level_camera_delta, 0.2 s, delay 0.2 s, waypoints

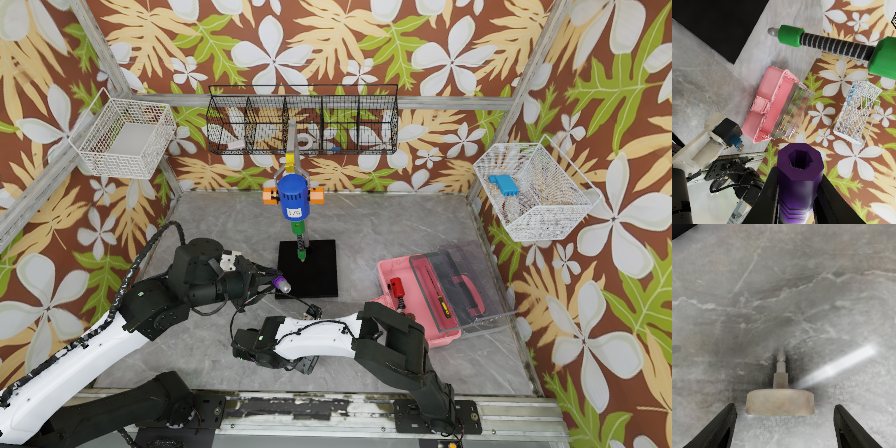R -82 834 268, 19 92 35, 88 0 -48, 67. L -133 603 345, 72 52 46, 30 -83 47, 25. Camera 871, 0 77 64, 100 0 0

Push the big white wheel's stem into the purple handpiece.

R500520508502499501501 L500500500500500500487
